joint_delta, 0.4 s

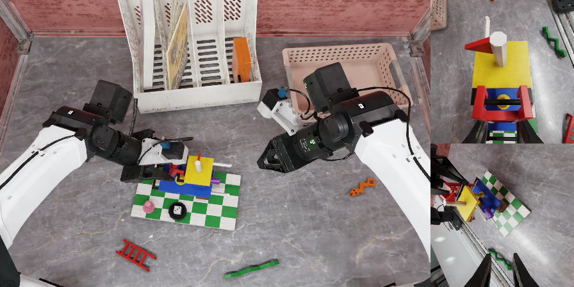R joints 20 92 81 -65 -36 -6, 278 -100 194, -1 61 -79, 51 -68 -53, 25. L joints -17 94 69 -52 40 75, 277 98 142, -5 -67 -74, -99 12 -4, 33. Camera 12 -6 847, 42 1 -91, 2 -100 -1

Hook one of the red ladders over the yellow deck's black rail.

R500500500500500500501 L500524499500498501467
